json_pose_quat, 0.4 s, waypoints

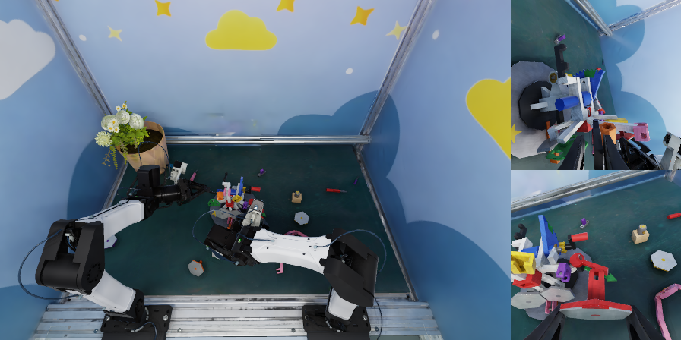R 262 -54 163, 84 -21 -51, -31 -94 -12, 54. L 373 127 180, 38 -87 -31, -18 -40 90, 19. Camera -122 -54 889, 63 0 -77, 0 -100 0
{"right": {"position": [0.262, -0.054, 0.163], "rotation": [0.025, 0.851, -0.168, 0.497], "gripper": 0.054}, "left": {"position": [0.373, 0.127, 0.180], "rotation": [0.547, 0.808, 0.032, 0.215], "gripper": 0.019}}

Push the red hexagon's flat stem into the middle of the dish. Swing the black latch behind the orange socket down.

{"right": {"position": [0.254, 0.040, 0.131], "rotation": [0.020, 0.840, -0.071, 0.537], "gripper": 0.012}, "left": {"position": [0.365, 0.138, 0.185], "rotation": [0.550, 0.806, 0.031, 0.217], "gripper": 0.018}}
